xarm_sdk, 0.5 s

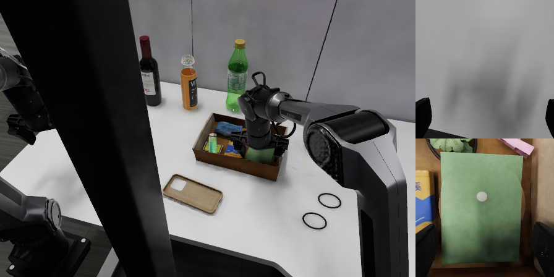R 384 -68 51, 24 -10 -97, -4 -100 9, 79. L 211 422 131, 15 8 -99, 23 -97 -4, 99. Camera -183 -91 653, 68 20 -70, 29 -96 0
right.set_servo_cartesian([383.6, -67.6, 51.3, 174.7, -13.8, -0.9])
right.set_gripper_position(679)
left.set_servo_cartesian([211.0, 421.5, 131.0, -177.6, -9.2, 12.8])
left.set_gripper_position(848)

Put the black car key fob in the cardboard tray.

right.set_servo_cartesian([386.2, -114.8, 98.0, 172.5, -17.6, -9.2])
right.set_gripper_position(505)
left.set_servo_cartesian([211.0, 421.6, 130.8, -177.5, -9.1, 12.8])
left.set_gripper_position(850)
